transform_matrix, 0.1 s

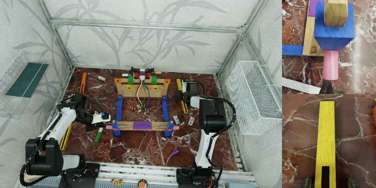R 527 -277 18, 70 8 -71, 11 -99 -1, 48. L 209 202 119, 6 -61 -79, -99 -10 1, 0. Camera -155 -23 967, 57 3 -82, 6 -100 0
right matrix: 0.710 0.110 0.695 0.527 0.073 -0.994 0.083 -0.277 0.700 -0.008 -0.714 0.018; gripper: 0.048
left matrix: 0.084 -0.995 0.057 0.209 -0.786 -0.101 -0.610 0.202 0.612 0.006 -0.791 0.119; gripper: 0.000

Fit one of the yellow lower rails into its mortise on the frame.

right matrix: 0.706 0.110 0.700 0.532 0.078 -0.994 0.079 -0.273 0.704 -0.001 -0.710 0.014
left matrix: 0.085 -0.995 0.057 0.209 -0.786 -0.102 -0.610 0.202 0.613 0.007 -0.790 0.119
